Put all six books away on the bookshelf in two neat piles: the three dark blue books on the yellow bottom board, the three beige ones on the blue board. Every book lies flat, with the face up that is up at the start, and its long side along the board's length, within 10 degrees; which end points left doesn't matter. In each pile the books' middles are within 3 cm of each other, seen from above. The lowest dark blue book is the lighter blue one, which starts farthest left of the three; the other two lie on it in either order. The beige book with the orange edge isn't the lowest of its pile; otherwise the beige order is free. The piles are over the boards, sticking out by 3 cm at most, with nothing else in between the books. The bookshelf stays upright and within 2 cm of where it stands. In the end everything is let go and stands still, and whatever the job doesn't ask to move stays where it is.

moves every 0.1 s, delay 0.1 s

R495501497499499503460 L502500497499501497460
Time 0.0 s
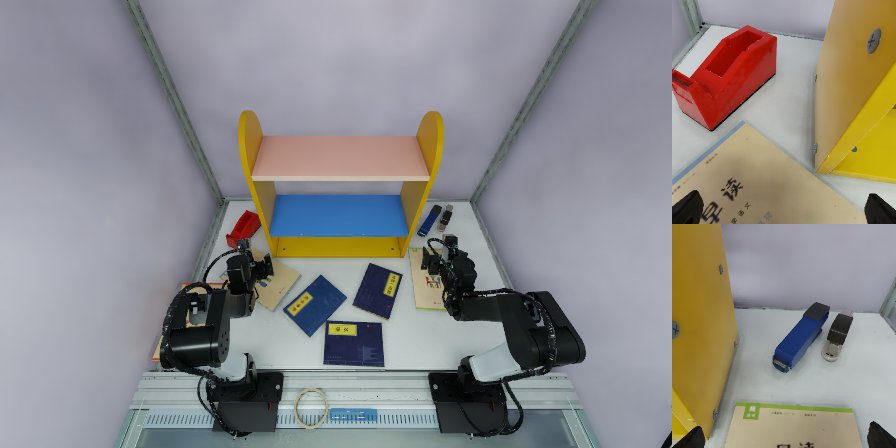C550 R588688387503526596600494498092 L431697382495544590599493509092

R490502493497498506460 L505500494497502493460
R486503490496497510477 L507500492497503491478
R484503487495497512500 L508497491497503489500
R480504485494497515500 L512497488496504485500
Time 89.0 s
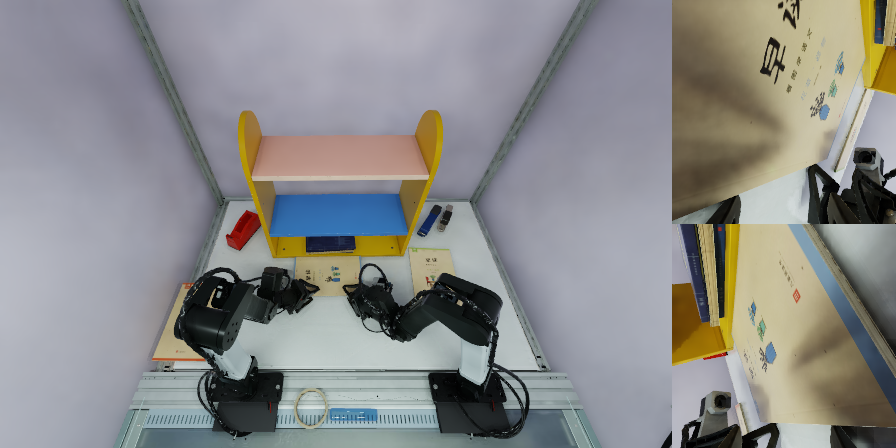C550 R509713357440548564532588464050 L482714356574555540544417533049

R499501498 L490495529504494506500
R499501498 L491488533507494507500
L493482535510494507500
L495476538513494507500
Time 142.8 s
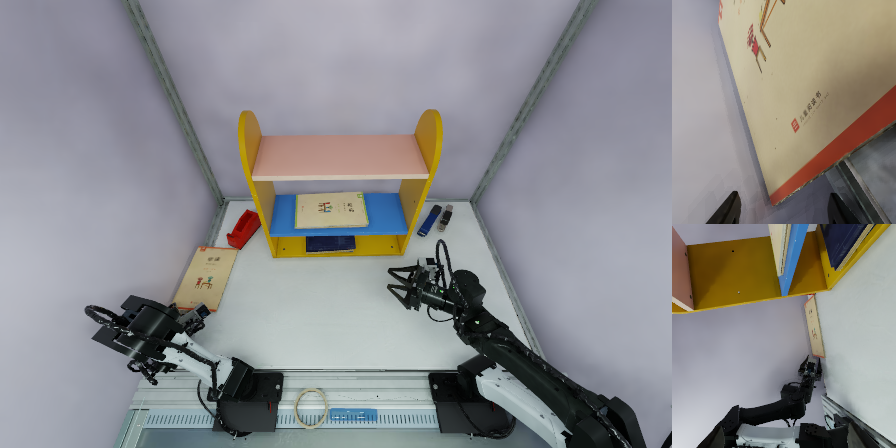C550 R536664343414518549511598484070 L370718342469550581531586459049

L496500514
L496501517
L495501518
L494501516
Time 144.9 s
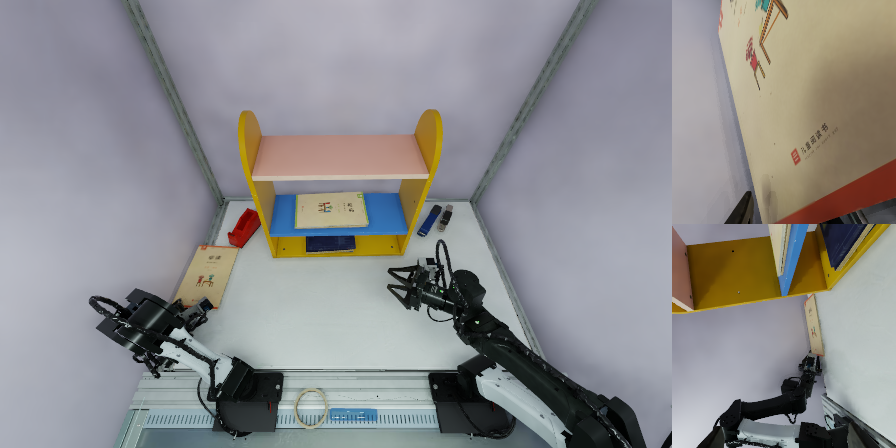C550 R536664343414518549511598484070 L371719348471549582533586461034

L494493503502499503500
L493494502501499503500
L495496501
L496497501
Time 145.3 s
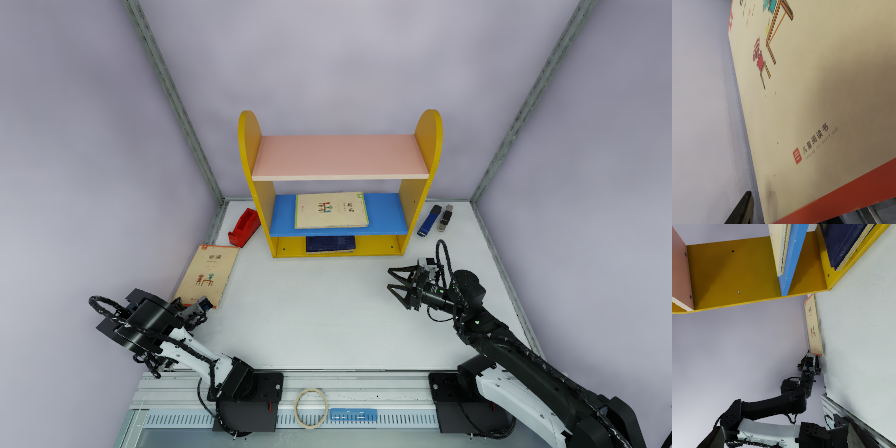C550 R536664343414518549511598484070 L370718349471547584532587462034

L497498500
L498499500
L498499500
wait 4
L499500499500499501492
L499500498500499501492
L499499497500499501488
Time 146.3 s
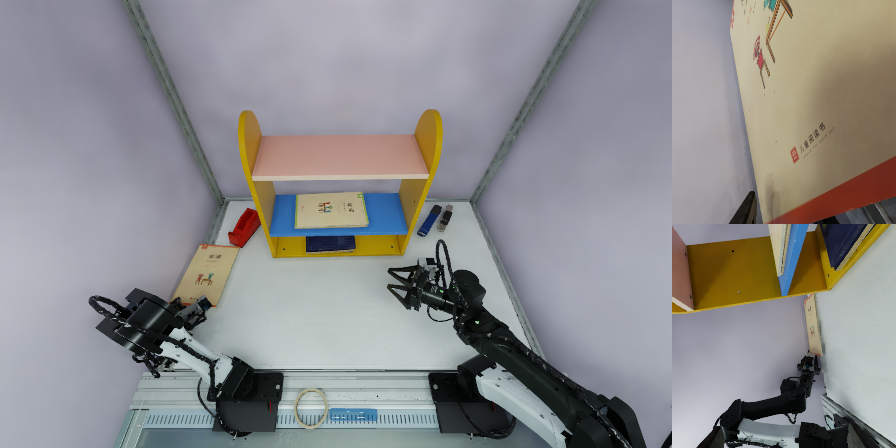C550 R536664343414518549511598484070 L370717349471547584532587462029

L498499497500499501492
L498498496500499501489
L498498496500499502492
L499498496500499501490
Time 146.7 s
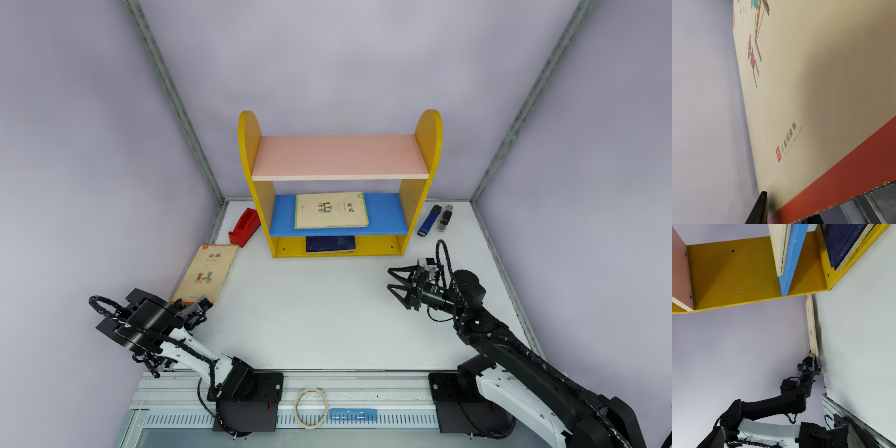C550 R536664343414518549511598484070 L370718349471547584532587462017

L500499495500499501491
L501498493500500501490
L502498492499500501491
L503497488500500502490
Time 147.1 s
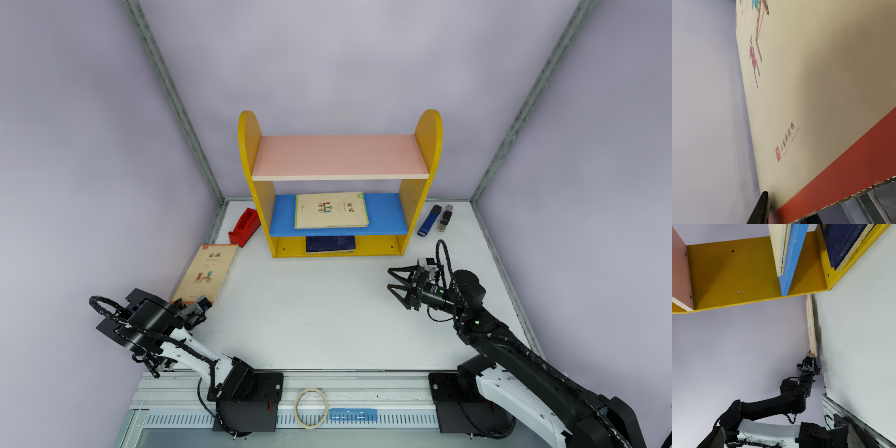C550 R536664343414518549511598484070 L370717349471546584532587463016

L505497484
L507495481501500504490
L510491480502501505490
L514487482503502506490
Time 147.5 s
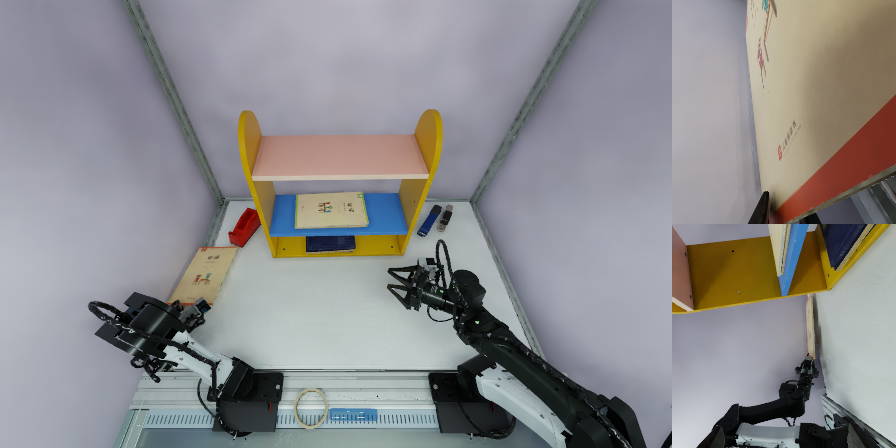C550 R536664343414518549511598484070 L370714346469544584529589465015

L518484485503504506490
L523479489503505505490
L526476491504506504490
L528472495504506502490
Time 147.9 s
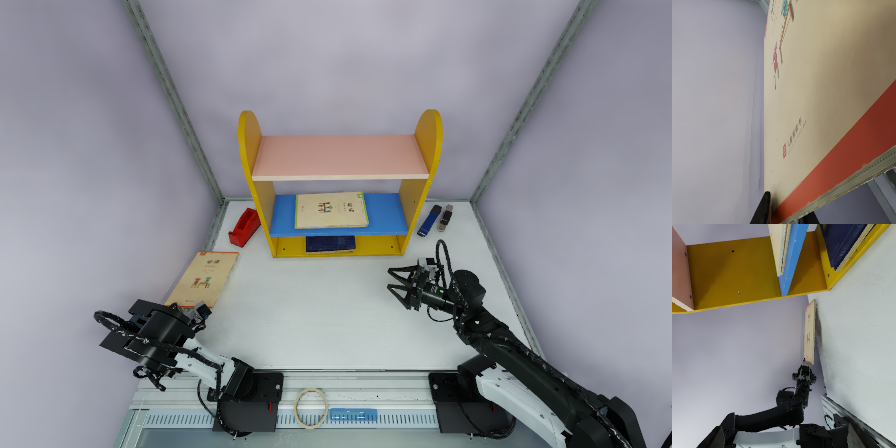C550 R536664343414518549511598484070 L373707341466538586521592467014

L529470499504506499490
L527468501503506498490
L525468502502505496490
L521485502501505493490
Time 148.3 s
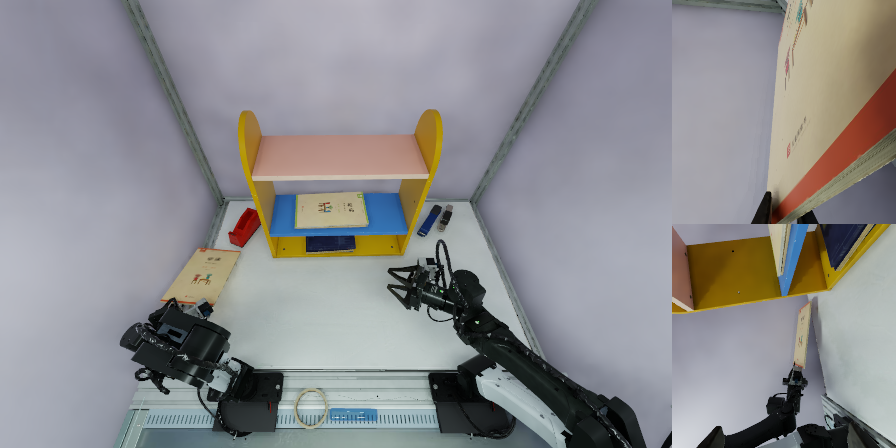C550 R536664343414518549511598484070 L378693340465532588513595470013

L516500503500504491490
L509508502500503491490
L505505502500502494490
L503501502501502496490
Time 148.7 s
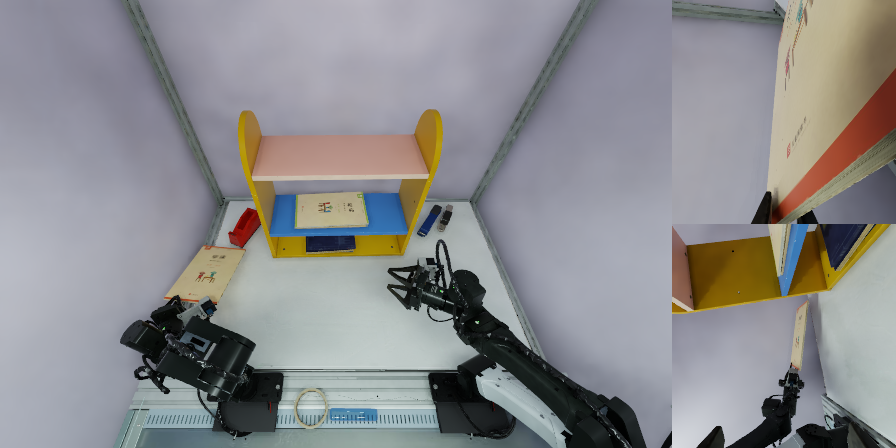C550 R536664343414518549511598484070 L382691340468534588515594469013

L502500502501502497490
L502498503502502498490
L501498503502502498490
L501497502
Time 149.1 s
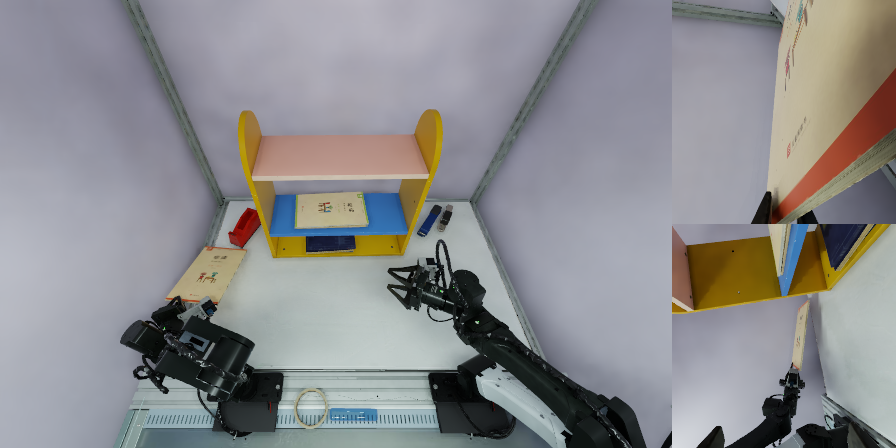C550 R536664343414518549511598484070 L383692340470535588518593469013

L500497502
L500497501
hold
hold
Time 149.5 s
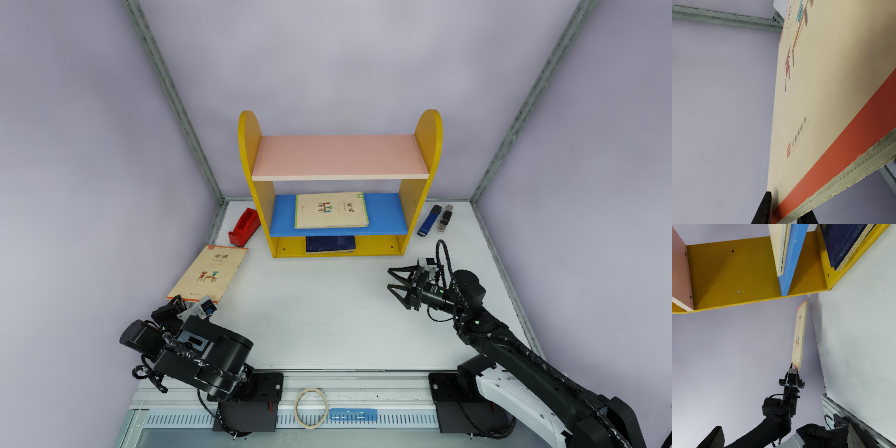C550 R536664343414518549511598484070 L383691341471535589519593470013

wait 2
R498499498502501501500 L498499496498497499490
R497498495504501502500 L496500491495495496490
R496497492507502505500 L498497488493493494490
R495493489510502507500 L499496485491492494490
R496491489511503509500 L505498483489492492490
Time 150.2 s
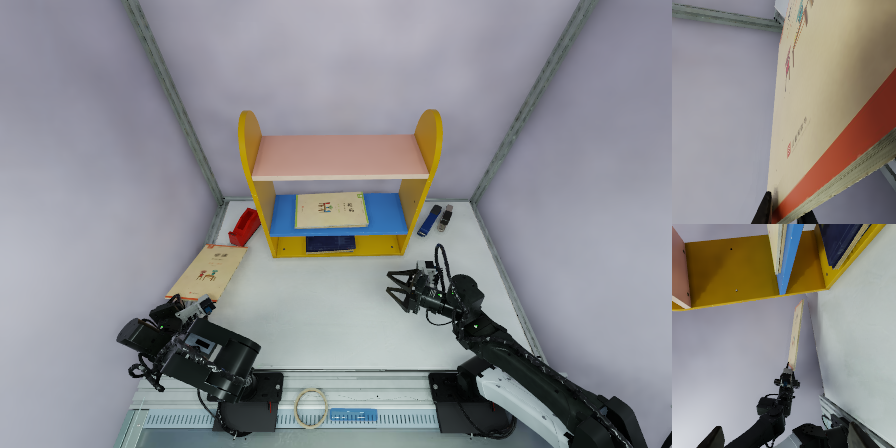C550 R536666341414516549510598486070 L383688341471536589521593469013

R497488490512503510500 L510501481488493490490
R499486495510503509500 L518502484487496489490
R500484499507503507500 L524502485486498489490
R501483502505503506500 L532503488486500488490
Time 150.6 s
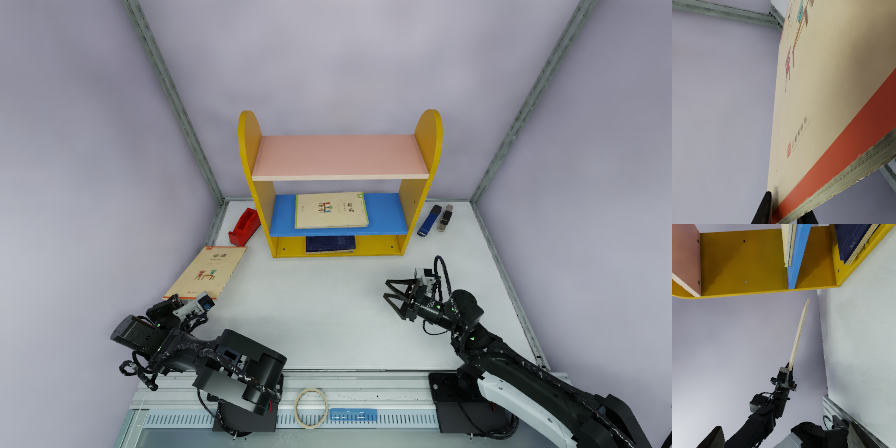C550 R534668338414508551505600493070 L386683338470543585527589464013

R500487501504501504500 L538504489486502488490
R500490500502501503500 L545505491486505487490
R499492499501500503500 L549505491486507487490
R499494499 L537507491488505490490
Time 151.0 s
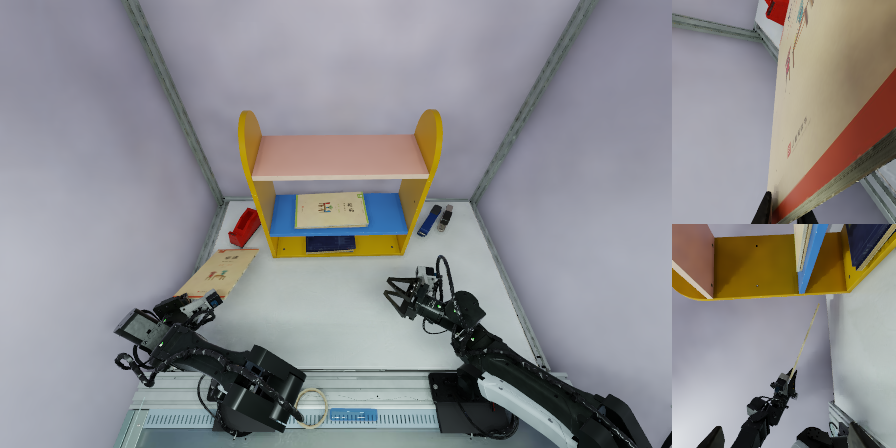C550 R535665338415504553503600496070 L396679337477552582532584456013

R499495500 L539506492489507491490
R500497500 L541505493490509491490
L535503495491508494490
L537500496493510494490
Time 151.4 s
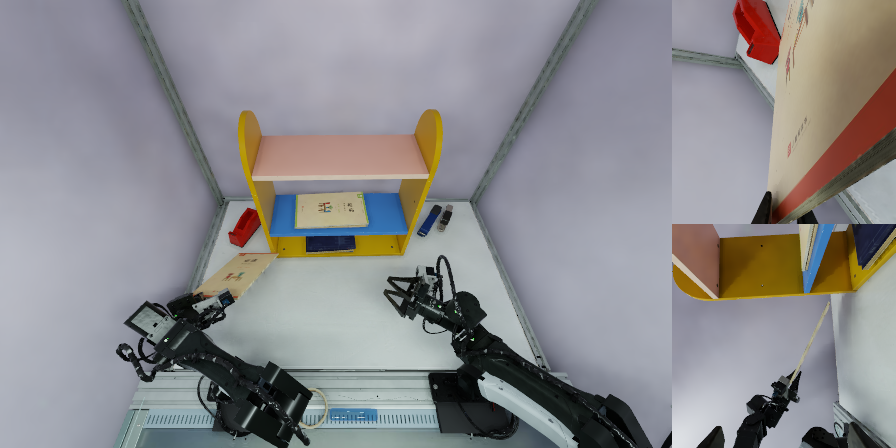C550 R534664338415502553501600497070 L408678337489559580534578447013

L540500497494512494490
L544498499495515493490
L546497500497517493490
L543497503499517493490
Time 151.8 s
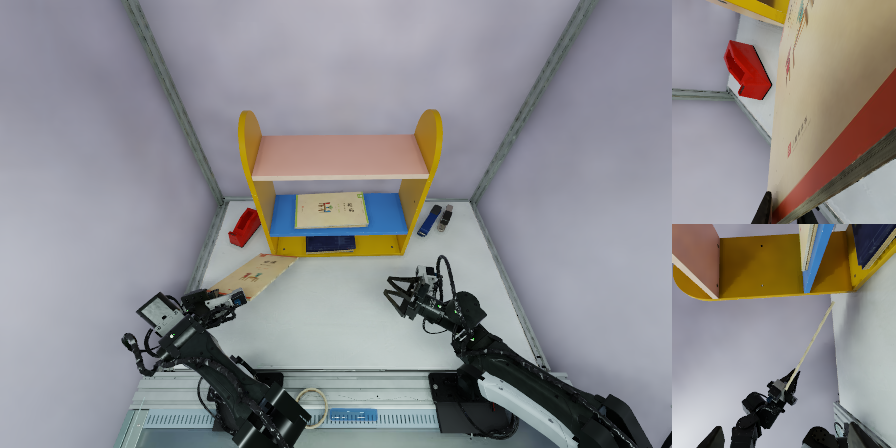C550 R534664338415502553501600497070 L419676338503561579528576441013

L542496505501518493490
L540497507503518493490
L539498509504518492490
L536499511506517492490
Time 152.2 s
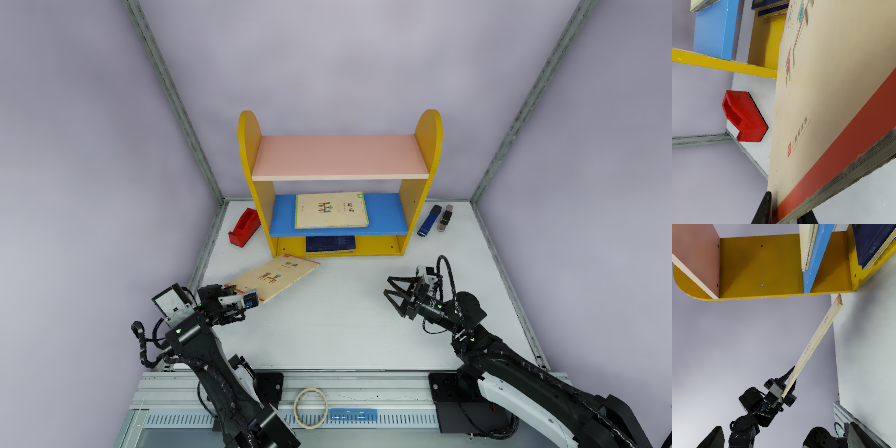C550 R534664338415502553501600497070 L431674341520559578519576437013

L535501513507517492490
L532503514508516492490
L531502515509516492490
L529498516510515493490
